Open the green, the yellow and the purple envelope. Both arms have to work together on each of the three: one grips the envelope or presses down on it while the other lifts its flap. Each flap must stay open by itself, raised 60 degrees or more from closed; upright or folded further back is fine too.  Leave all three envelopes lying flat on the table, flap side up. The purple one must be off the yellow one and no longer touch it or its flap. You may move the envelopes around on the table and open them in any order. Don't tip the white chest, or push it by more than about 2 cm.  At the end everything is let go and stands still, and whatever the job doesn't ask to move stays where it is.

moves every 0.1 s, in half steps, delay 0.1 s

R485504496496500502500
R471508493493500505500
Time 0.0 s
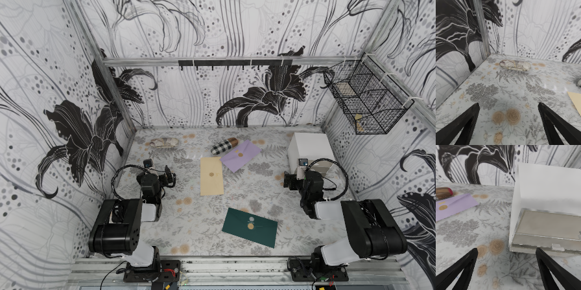C551 R588702376503544590600494499093 L427695377480530593598497522092

R445508498490502507478
R424504506489504509478
R435496515492508508487
R441494525492512508475
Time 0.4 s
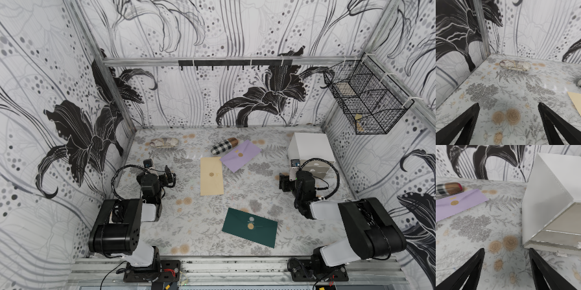C551 R577704375498549587600497504071 L427695377480530593598497522092

R445502528489516505476
R437502530489514505487
R434500533491512504475
R436502534492514501475
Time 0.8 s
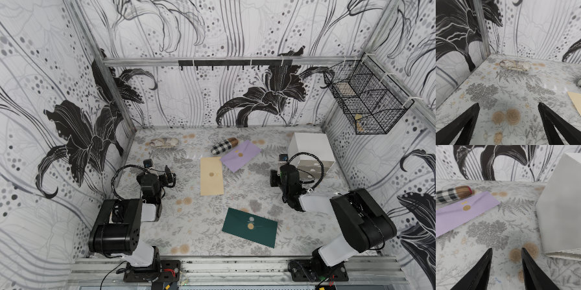C551 R565703380498552585600500502042 L427695377480530593598497522092

R435504537492514501487
R433504537491512499477
R434502539493512499478
R434502539493512499493
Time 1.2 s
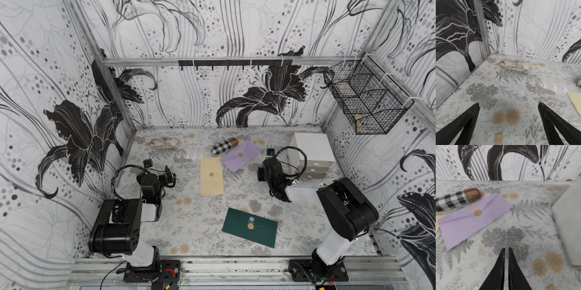C551 R553703386499555583600501501004 L427695377480530593598497522092

R432508538493512499500
R433512537495510498500
R433514537494510496500
R435518537494510496500
